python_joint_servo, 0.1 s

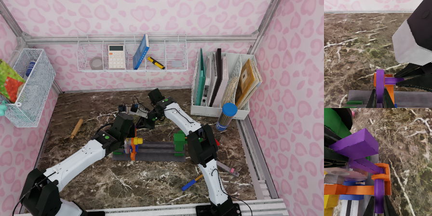R joints 29 133 117 -52 -45 -42, 402 52 122, -11 75 -65, 97 -6 -24, 13. L joints -37 90 67 -23 -23 -25, 382 99 178, 74 -7 -67, -7 -100 3, 9. Camera -88 -45 979, 57 -3 -82, -5 -100 0
right.servo_j([0.498, 2.317, 2.047, -0.907, -0.781, -0.736])
right.gripper.move(0.013)
left.servo_j([-0.650, 1.565, 1.173, -0.406, -0.409, -0.435])
left.gripper.move(0.009)

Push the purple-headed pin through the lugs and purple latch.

right.gripper.move(0.000)
left.servo_j([-0.667, 1.529, 1.084, -0.300, -0.446, -0.422])
left.gripper.move(0.000)
